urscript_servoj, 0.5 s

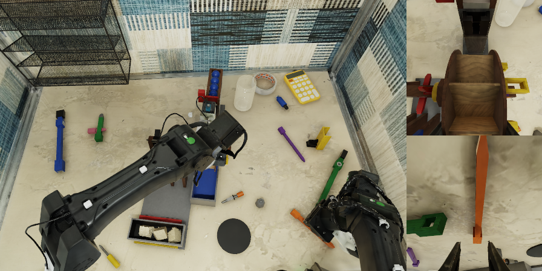R joints -26 64 34 -53 -15 114, 178 -342 52, 21 17 -96, -66 75 -1, 32. L joints -54 122 117 -60 -22 -39, 353 -66 165, 52 -8 -85, -17 -99 -1, 58. Camera 19 -46 827, 49 -2 -87, -5 -100 -1
servoj([-0.4451, 1.1110, 0.5963, -0.9237, -0.2650, 1.9884]) # right
rq_move(167) # right
servoj([-0.9451, 2.1349, 2.0358, -1.0471, -0.3916, -0.6836]) # left
rq_move(96) # left

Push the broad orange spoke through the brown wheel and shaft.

servoj([-0.4046, 1.1461, 0.5039, -0.7759, -0.2521, 2.0309]) # right
rq_move(165) # right
rq_move(209) # left
